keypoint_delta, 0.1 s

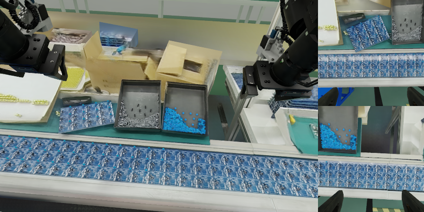R 256 269 359, 0 92 40, 100 1 -2, 81. L -247 226 355, 4 89 46, 100 0 -8, 94. Camera 527, 3 66 75, 100 -4 0

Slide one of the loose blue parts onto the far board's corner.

R483520528512500502495499496
